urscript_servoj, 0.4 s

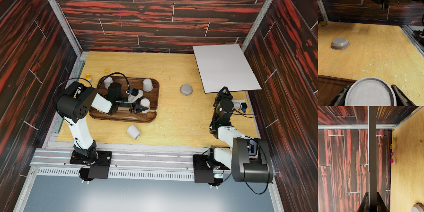R joints -1 63 9 51 19 90, 328 -359 190, 95 -32 -5, -5 0 -100, 9. L joints -20 106 33 45 63 23, 284 45 90, 8 -97 -22, -100 -9 4, 55. Camera -190 -31 886, 50 1 -86, 3 -100 1
servoj([-0.0105, 1.1022, 0.1643, 0.8922, 0.3269, 1.5701]) # right
rq_move(229) # right
servoj([-0.3461, 1.8559, 0.5771, 0.7908, 1.1015, 0.4070]) # left
rq_move(100) # left

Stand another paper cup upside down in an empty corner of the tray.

rq_move(255) # right
servoj([-0.3448, 1.8437, 0.5648, 0.8149, 1.1132, 0.4052]) # left
rq_move(108) # left
